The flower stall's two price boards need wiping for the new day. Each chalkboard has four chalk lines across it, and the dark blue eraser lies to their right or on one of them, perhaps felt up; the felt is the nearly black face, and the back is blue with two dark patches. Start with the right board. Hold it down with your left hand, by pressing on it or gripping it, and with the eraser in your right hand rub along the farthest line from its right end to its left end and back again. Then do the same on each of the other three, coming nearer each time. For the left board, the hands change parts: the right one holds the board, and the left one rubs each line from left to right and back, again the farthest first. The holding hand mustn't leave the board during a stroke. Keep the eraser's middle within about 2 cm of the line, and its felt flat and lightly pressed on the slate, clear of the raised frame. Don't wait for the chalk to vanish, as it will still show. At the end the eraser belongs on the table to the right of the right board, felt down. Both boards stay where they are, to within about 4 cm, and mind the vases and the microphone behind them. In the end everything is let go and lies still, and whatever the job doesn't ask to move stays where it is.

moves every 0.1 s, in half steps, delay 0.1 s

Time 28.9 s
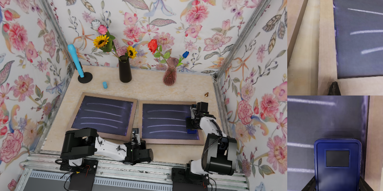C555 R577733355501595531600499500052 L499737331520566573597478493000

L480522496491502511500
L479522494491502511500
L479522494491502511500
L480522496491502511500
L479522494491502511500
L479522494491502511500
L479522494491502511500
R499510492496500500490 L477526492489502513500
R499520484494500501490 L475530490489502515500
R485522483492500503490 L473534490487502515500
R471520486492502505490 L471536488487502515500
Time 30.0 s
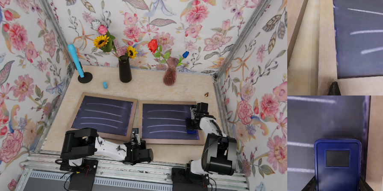C555 R577734354501595530600499500052 L499737331520566573597478493000

R453512494494504503490 L471536488487502515500
R437512495494504503490 L471536488487502515500
R431512494494504503490 L471536488487502517500
R435512493492508503490 L471536488487502515500
R435512492492508501490 L471536488487502515500
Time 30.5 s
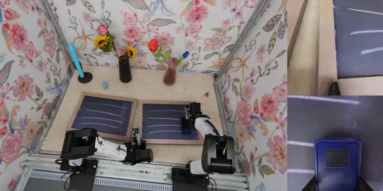C555 R568734355500595531600500501052 L499737331520566573597478493000

R435512492492508501490 L471536488487502517500
R435512493492508501490 L471536488487502515500
R437510493492510501490 L471536488487502515500
R435510495492508501490 L471536488487502515500
R435510493492508501490 L471536488487502515500
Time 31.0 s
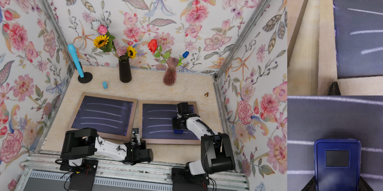C555 R554734356500595532600500501053 L499737331520566573597478493000

R435510493492508501490 L471536488487502515500
R435510492492508501490 L471536488487502517500
R435510492492508501490 L471536488487502515500
R435510490492506499490 L471536488487502515500
R435510488492506501490 L471536488487502515500
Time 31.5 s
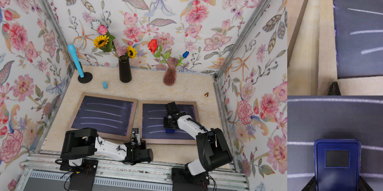C555 R541734357500595532600500501052 L499737331520566573597478493000

R435510488492506499490 L471536488487502515500
R437510487492508499490 L471536488487502515500
R435512488492508499490 L471536488487502515500
R437512485492506499490 L471536488487502515500
R436512483492506499490 L471536488487502515500
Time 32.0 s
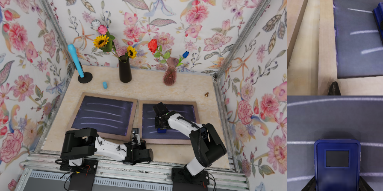C555 R529734356500595532600500501052 L499737331520566573597478493000

R434512482494506499490 L471536488487502515500
R434512482494506499490 L471536488487502515500
R434512480494506499490 L471536488487502515500
R436512479492506499490 L471536488487502515500
R442512479492504497490 L471536488487502515500
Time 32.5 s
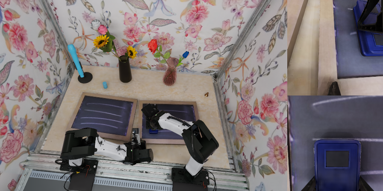C555 R516734355499595532600501501052 L499737331520566573597478493000

R450512478494502497490 L471536488487502515500
R490514481493500493490 L471536488487502515500
R525516484491500489490 L471536488487502515500
R557518491491500487490 L471536488487502515500
R580518491491498487490 L471536488487502515500
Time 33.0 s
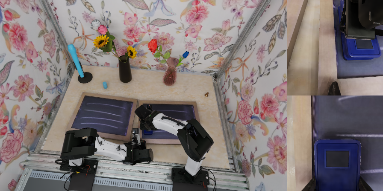C555 R509734354497595531600502502052 L499737331520566573597478493000

R594518492491500487490 L471536488487502515500
R595518490491498487490 L471536488487502515500
R585516489491496489490 L471536488487502517500
R583516487491496489490 L471536488487502515500
R583516487491496491490 L471536488487502515500
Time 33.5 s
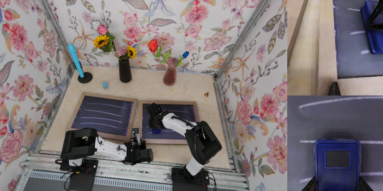C555 R525734356499595531600501500052 L499737331520566573597478493000

R581516485491496491490 L471536488487502517500
R579516483491494491490 L471536488487502515500
R577516481491494491490 L471536488487502515500
R577514481489494493490 L471536488487502517500
R577514479489494493490 L471536488487502515500
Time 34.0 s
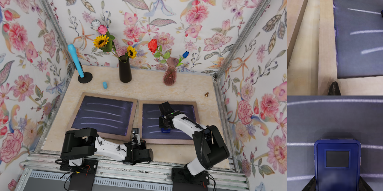C555 R538734357499595532600501500052 L499737331520566573597478493000

R575514480489494493490 L471536488487502515500
R572514478491494493490 L471536488487502515500
R570514478492494495490 L471536488487502515500
R570514478492494495490 L471536488487502517500
R570512478490494495490 L471536488487502515500
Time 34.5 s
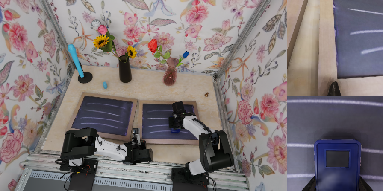C555 R554734357500595532600500499052 L499737331520566573597478493000

R568512478490492497490 L471536488487502515500
R568512476490492497490 L471536488487502517500
R566512472492492497490 L471536488487502517500
R564512472492492497490 L471536488487502515500
R564512472492494497490 L471536488487502515500
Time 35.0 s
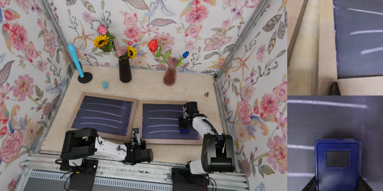C555 R567734356500595532600500499052 L499737331520566573597478493000

R560512475490496497490 L471536488487502517500
R554512475490500497490 L471536488487502515500
R523494486494496499490 L471536488487502515500
R500480496498496500490 L471536488487502515500
R490476501 L471536488487502515500
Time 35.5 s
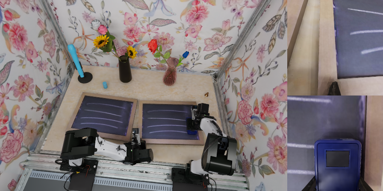C555 R578734354501595531600500498052 L499737331520566573597478493000

R485480493 L473532490487502515500
R479486490 L475530490489502515500
R475492486 L475528492489502513500
R476500480 L477528492489502513500
R480504478 L477526492489502513500
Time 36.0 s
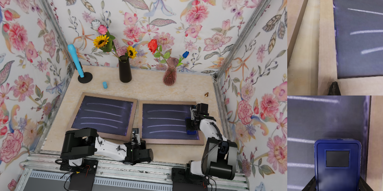C555 R575732353500594533600500500052 L499737331520566573597478493000

R484504479 L477524494491502513500
R484504479 L479524494491502511500
R484504481 L479522494491502511500
R489504483 L480522496491502511500
R493502489 L479522494491502511500
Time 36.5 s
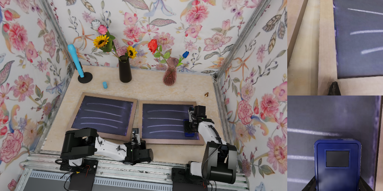C555 R572733350499595532600501501052 L499737331520566573597478493000

R497500492 L479522494491502511500
R497500494 L479522494491502511500
R497500494 L480522496491502511500
R497500494 L479522494491502511500
R498500496 L479522494491502511500
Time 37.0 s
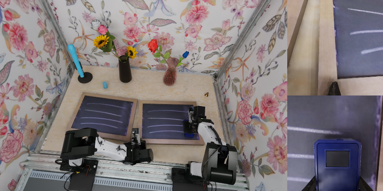C555 R572733350500595532600501500052 L499737331520566573597478493000

R500500496 L479522494491502511500
L479522494491502511500
L480522496491502511500
L479522494491502511500
L479522494491502511500
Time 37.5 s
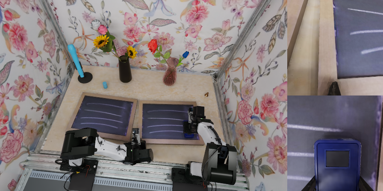C555 R572733349500595530600500499052 L499737331520566573597478493000

L480522496491502511500
L479522494491502511500
R497508494498498500490 L477526492489502513500
R497518486 L475530490489502513500
R485520483494500503490 L473534490487502515500
R473518484494502503490 L471536488487502517500
R457512492496504502490 L471536488487502515500
R451512492496504502490 L471536488487502515500
R449512492496506502490 L471536488487502515500
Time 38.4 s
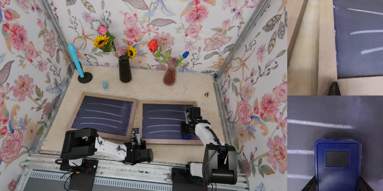C555 R567734348500595530600500500052 L499737331520566573597478493000

R449512494496506502490 L471536488487502515500
R450512496496508500490 L471536488487502515500
R452510498496508500490 L471536488487502515500
R452510500496508500490 L471536488487502515500
R450510502496508500490 L471536488487502515500
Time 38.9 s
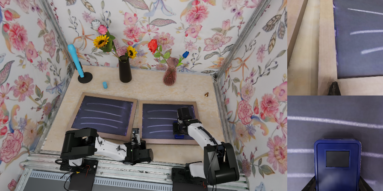C555 R554734348500595530600500501052 L499737331520566573597478493000

R448510502496506500490 L471536488487502515500
R448510500494506501490 L471536488487502515500
R448510500496508502490 L471536488487502515500
R448510500496508500490 L471536488487502515500
R448510500496506500490 L471536488487502515500
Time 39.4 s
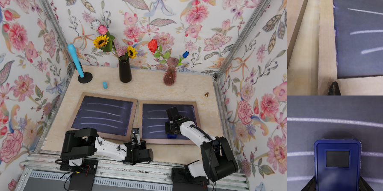C555 R544734348500595531600500501053 L499737331520566573597478493000

R448510500494506501490 L471536488487502515500
R448510498494506501490 L471536488487502515500
R448510496496506500490 L471536488487502515500
R448510496496506500490 L471536488487502515500
R450510496496506500490 L471536488487502515500
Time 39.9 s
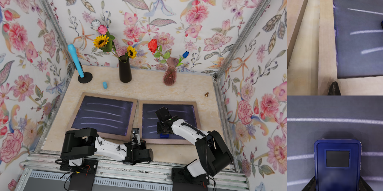C555 R531734348499595531600500501052 L499737331520566573597478493000

R450510496496506498490 L471536488487502515500
R448510496496506498490 L471536488487502515500
R448510496496506498490 L471536488487502515500
R450510498496506498490 L471536488487502515500
R450510498496506498490 L471536488487502515500
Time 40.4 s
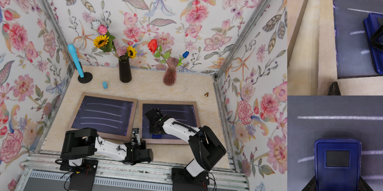C555 R521734348499595530600501501052 L499737331520566573597478493000

R450510498496504498490 L471536488487502515500
R456510500 L471536488487502515500
R462510499498502496490 L471536488487502515500
R496514498495500492490 L471536488487502515500
R526516496495500490490 L471536488487502515500
